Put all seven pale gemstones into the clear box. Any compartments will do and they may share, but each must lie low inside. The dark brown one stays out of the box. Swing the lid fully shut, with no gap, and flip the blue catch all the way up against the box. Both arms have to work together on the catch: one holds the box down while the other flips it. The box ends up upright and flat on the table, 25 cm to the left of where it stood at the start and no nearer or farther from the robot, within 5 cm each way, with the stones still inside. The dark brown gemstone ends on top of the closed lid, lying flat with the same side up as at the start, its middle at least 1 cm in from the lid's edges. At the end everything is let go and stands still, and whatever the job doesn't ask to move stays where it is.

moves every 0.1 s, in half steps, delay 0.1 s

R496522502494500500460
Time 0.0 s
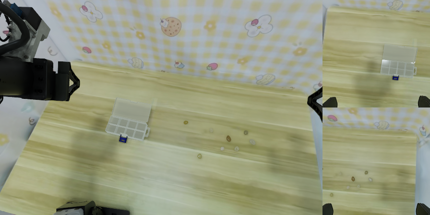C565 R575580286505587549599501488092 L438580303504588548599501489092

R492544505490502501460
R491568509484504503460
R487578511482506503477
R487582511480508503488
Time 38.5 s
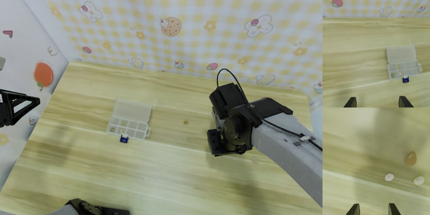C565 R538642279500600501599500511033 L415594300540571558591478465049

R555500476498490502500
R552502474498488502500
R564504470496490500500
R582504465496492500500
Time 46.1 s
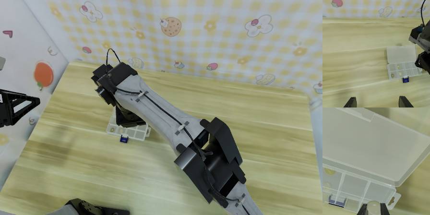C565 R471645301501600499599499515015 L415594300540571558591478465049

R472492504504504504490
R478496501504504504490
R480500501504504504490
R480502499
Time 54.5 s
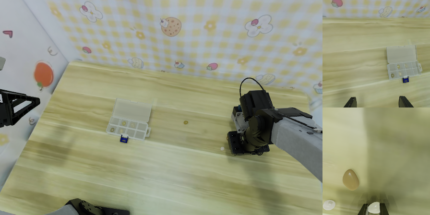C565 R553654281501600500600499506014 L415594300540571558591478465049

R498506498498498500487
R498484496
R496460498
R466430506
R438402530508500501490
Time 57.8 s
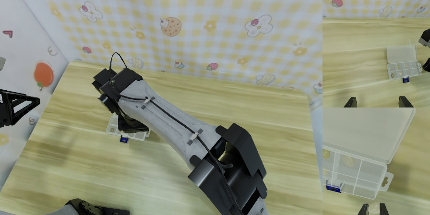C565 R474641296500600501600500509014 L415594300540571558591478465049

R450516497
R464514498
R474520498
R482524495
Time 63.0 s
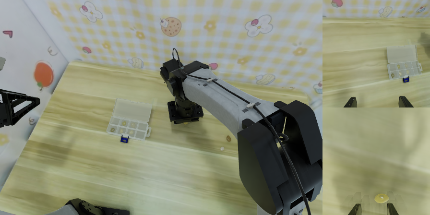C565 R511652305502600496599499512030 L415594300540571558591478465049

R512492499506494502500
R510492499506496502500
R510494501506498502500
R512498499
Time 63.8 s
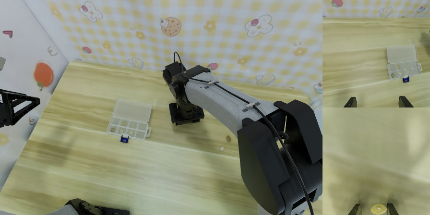C565 R511654305501600498599500514030 L415594300540571558591478465049

R512494497
R512494497
R512494497
R512494497
R510494497
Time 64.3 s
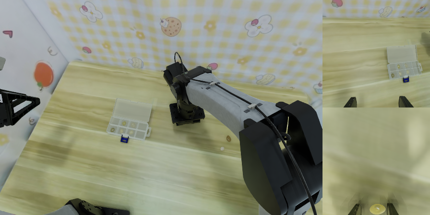C565 R512654305500600498599500514030 L415594300540571558591478465049

R504494500
R502494500
R500494502
R500494502
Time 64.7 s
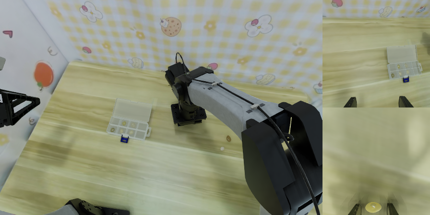C565 R513654304501600498599500514030 L415594300540571558591478465049

R498494502
R498494502
R498494502
R498496502
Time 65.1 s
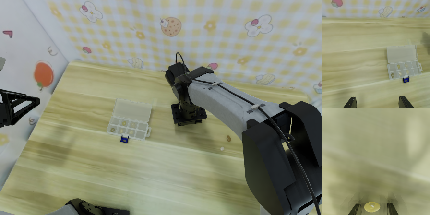C565 R513654305501600498599499514030 L415594300540571558591478465049

R498496500
R498498500
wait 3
R498504500
R500510498
R500510498500500500470
R500510498498500500470
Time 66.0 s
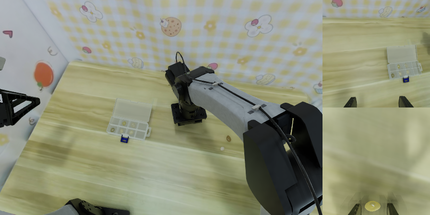C565 R513654305501600499599499514023 L415594300540571558591478465049

R500506498498500500486
R500506498498500500486
R500506498498500500486
R498488498
R498468498
R470438498
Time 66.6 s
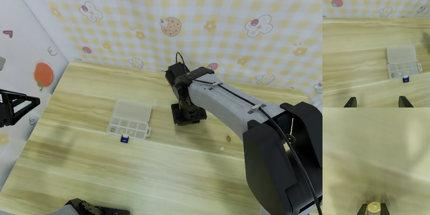C565 R513654304501600498599499514015 L415594300540571558591478465049

R440410506506500504490
R414424508510502505490
R402452500508502505490
R407480494504506502490
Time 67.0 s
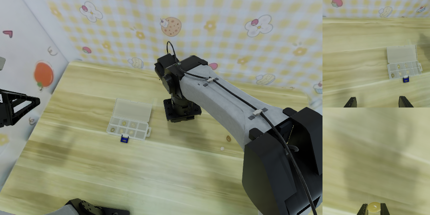C565 R505643304501600499599499517015 L415594300540571558591478465049

R409500492500508500490
R411520490494510496490
R415530486492510495490
R417532489494510496490
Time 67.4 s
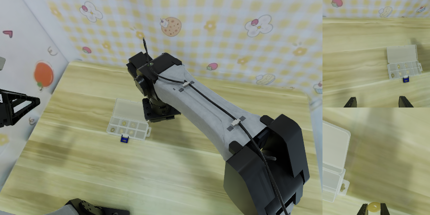C565 R490638303499600502598500518015 L415594300540571558591478465049

R427530491496510498490
R437530492496508498490
R451530491496508496490
R457530491494508496490
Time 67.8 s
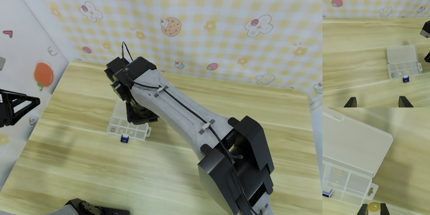C565 R479639302499600502599501516015 L415594300540571558591478465049

R469530492494506496490
R480536493496506496490
R486540493494506496490
R489544493494504494490
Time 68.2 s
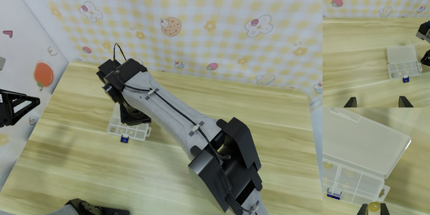C565 R476640301499600502599501515015 L415594300540571558591478465049

R487550493494504494490
R486552493494504494490
R486552493494502496490
R489546493496502496490
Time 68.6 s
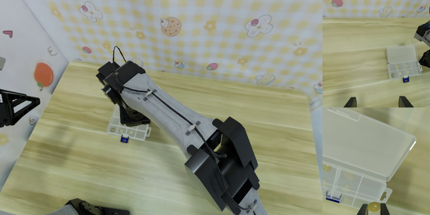C565 R475642301499600501599500514015 L415594300540571558591478465049

R493540492494502496490
R497540488492502495490
R497536488494502494490
R497536488494502494490
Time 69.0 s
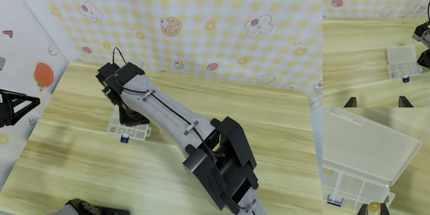C565 R474643302498600502599501514015 L415594300540571558591478465049

R497536488494502494490
R497534490494502494490
R499526492494502496490
R500512496
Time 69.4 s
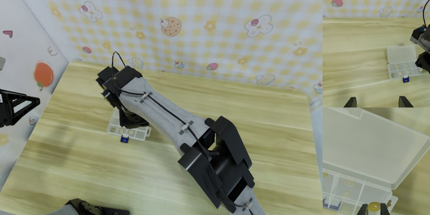C565 R474647301501600500599499514015 L415594300540571558591478465049

hold
hold
hold
R500496500500500500514
R500494500500500500514
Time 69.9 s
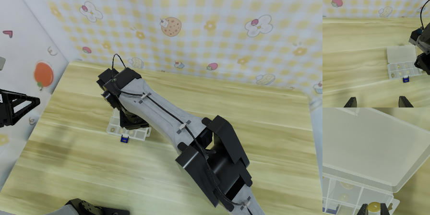C565 R474648300501600499599499513016 L415594300540571558591478465049

R500476502500500500511
R498458502
R514460501
R532476498
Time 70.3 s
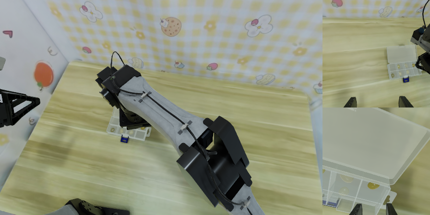C565 R474645300502600498599498513028 L415594300540571558591478465049

R563482486 L506510504496502496500
R577464487506498506500 L513518509493504492500
R588450490509498507500 L517528513491504489500
R560456498508496505500 L515526509491504491500
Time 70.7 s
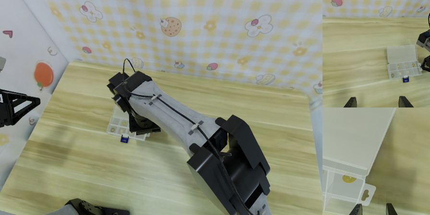C565 R484648295504600495599497512028 L415595301540572557591477465049

R558464496508494505500 L525538512487506485500
R564472494508494505500 L531550520485510479500
R583470486506494504500 L540564525480512473500
R560466498508494505500 L531548518485508479500
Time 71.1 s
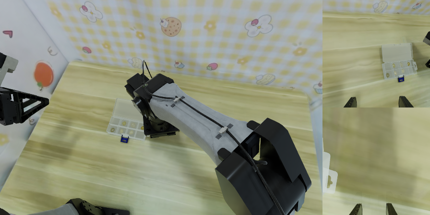C565 R494647292504600495599497511028 L418600303548572550587468464049

R560466498510494505500 L533542518487506481500
R566472492508492505500 L536544522487508479500
R583474484506492504500 L544556525482510473500
R560472496508494503500 L533546520487508479500
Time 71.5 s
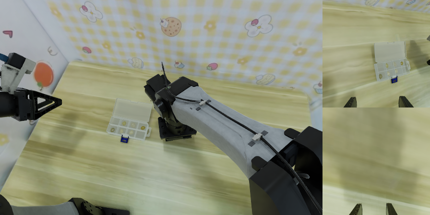C565 R505646289503600495599498511028 L422607306556571542582456463049

R558474496508492503500 L533544518489508479500
R566478492508492503500 L538544522488508477500
R585478486508494503500 L544556525482510473500
R560476496510494503500 L535544518487508479500
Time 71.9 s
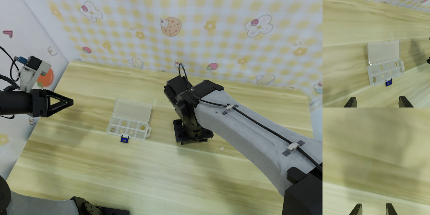C565 R516645286502600495599498511028 L426614309565568534575445464049

R558476494510492503500 L535542518487508479500
R568482492508490503500 L538542522489508479500
R585484484506492502500 L544554527484510475500
R560482494508492501500 L534538522489508481500
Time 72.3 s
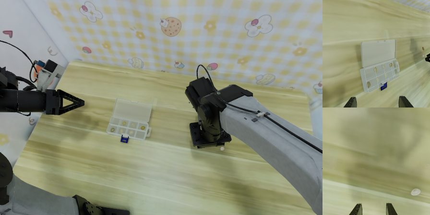C565 R527644283502600495599499511028 L431622311574563525567434466049

R548498495508490501500 L530532524491506481500
R544512495508490501500 L526526526495506482500
R549518491506492500500 L528530528493508482500
R544512493506492500500 L528528524495508484500
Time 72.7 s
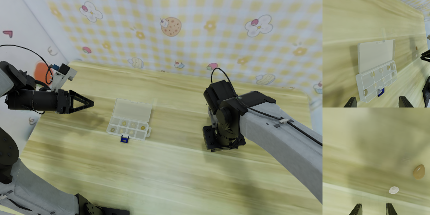C565 R535647282501600496599500511028 L435629313580557517559425470049

R536506498508492501500 L524520522497506486500
R524506502508492501500 L521514519499506488500
R516504503508492499500 L517512519501506490500
R510504503508494499500 L517510517503506492500
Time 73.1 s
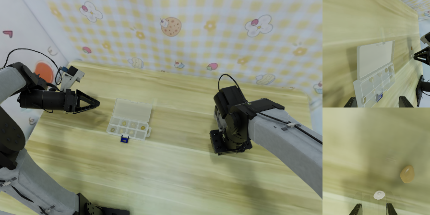C565 R540651280500600496599500512028 L438634315584552513554420474049

R510506503506496500500 L515510517503506492500
R510508503506496500500 L515510515501506492500
R510508503504496500500 L515512517501506492500
R510508501 L515510515502506494500
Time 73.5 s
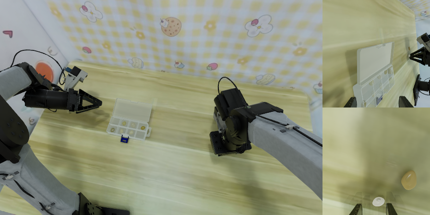C565 R540653280500600498599500513028 L439636316586549511550417475049

R510504501 L513506511504504496500
R508502499 L511502509506504498500
R508502499 L509500509506504498500
R508500501 L509500509506504498500
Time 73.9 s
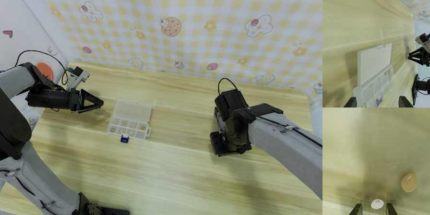C565 R541653280500600498599500513028 L440636317587548509549416475049

R508500501 L509500509506504498500
R506500502 L509500509
R504500502 L506500506
L502502504
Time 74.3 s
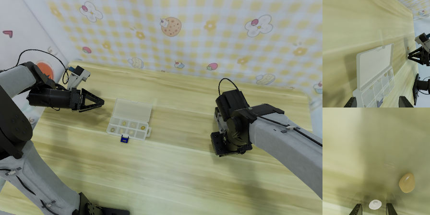C565 R541654280500600498599500515028 L441636317588547509548417473049

hold
hold
hold
hold
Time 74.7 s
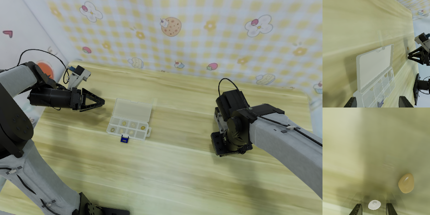C565 R541654281500600498599500515028 L441637318588547509547417472049

R500504502
R500508502
R500508500500500500472
R500506498498500500472
R500504498498500500489
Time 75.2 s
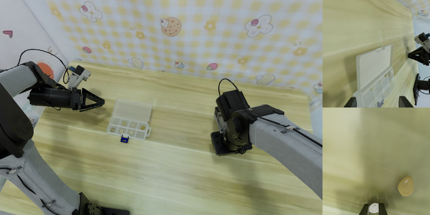C565 R541654281500600500599500515012 L441637318588547509547417472049

R500504498498500500489
R500504498498500500489
R498480498 L509502509
R498456498 L519506521
R474436508504502500490 L526512530
R450420529516504503490 L530516534
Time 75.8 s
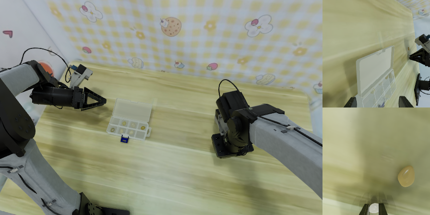C565 R542653279501600495599500515012 L443637320588547509547417470049

R436416534520506503490 L526518530494494498500
R424436529522510503490 L522520523494494498500
R416458528524514502490 L517522515492494499500
R409470524524518502490 L515526511492494499500
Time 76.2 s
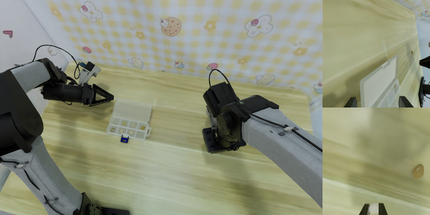C565 R533645281501600501599498517012 L447641324587548509548418469049

R427474525522518505490 L512524505492496499500
R428478527520520505490 L512524497492496497500
R424484527518518503490 L510526493492496497500
R408484528520518503490 L509528489492496497500
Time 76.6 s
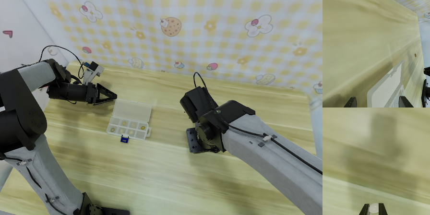C565 R521643283501599510599498513012 L448644327587548510549418469049

R427486523516516503490 L509526485492498497500
R427486523516518503490 L507518486492498497500
R422484527518518503490 L507512487492498499500
R406486528520516503490 L505510490494498498500
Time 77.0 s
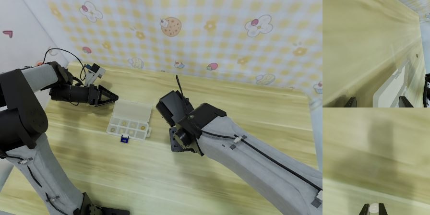C565 R509643285501599517600497509012 L449646327587548510549418470049

R425486523518514503490 L505510488492498499500
R425486525518516503490 L505508488494498498500
R419484525520516505490 L503506492494498498500
R406484526522516505490 L502502496
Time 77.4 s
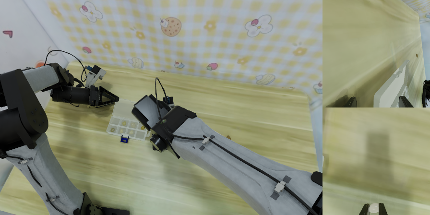C565 R497643288502597524600496505012 L449647326587548509548417472049

R425486519518514505490
R427486521518516505490
R431486523518516505490
R427486521520514503490
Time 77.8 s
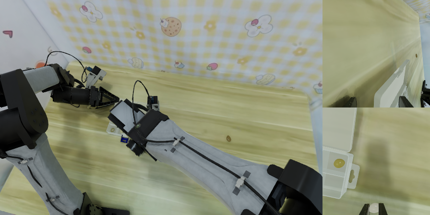C565 R485643290502595531600497501012 L450647325587548509548417473049

R439488516518514503490
R449488515516512503490
R465496512512510503490
R473502510508508501490
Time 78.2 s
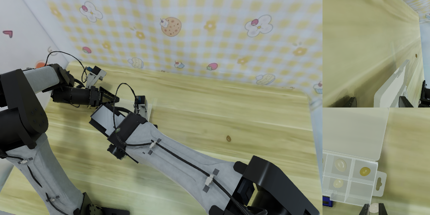C565 R477644292503593537600498497012 L450647325588548509548417473049

R476504508506506502490
R474504508506506504490
R472502506506504506490
R472502506506504506490
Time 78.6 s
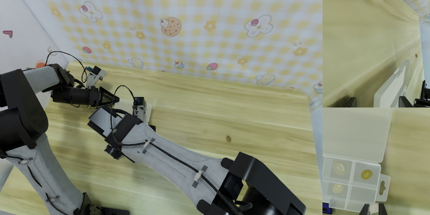C565 R476646293505592538600496496012 L450647325588548509548417473049

R474502504504504504490
R478498503504504504490
R478494505504502504490
R480488505506502504490
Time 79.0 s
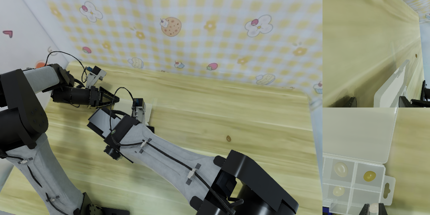C565 R475648293505593538600496495012 L450647325588548509548417473049

R478488505506502504490
R480490503506502504490
R480490503506502504490
R486492503
R492494503
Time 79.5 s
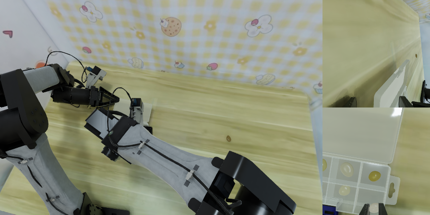C565 R473648293504592539600498495012 L450647325588548509548417473049

R496498502
hold
hold
hold
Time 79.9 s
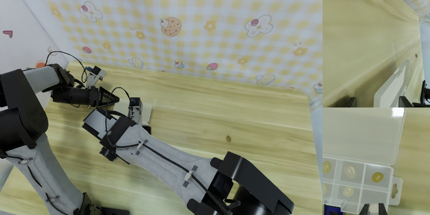C565 R472647293504591540600498494012 L450647325588548509548417473049

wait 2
R500500500500500500515
R500500500498500500515
R500500500498500500512
hold
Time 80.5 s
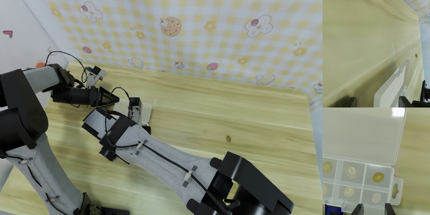C565 R472647294504591540600498494025 L450647325588548509548417473049

hold
R504502498
R505506512
R508512526
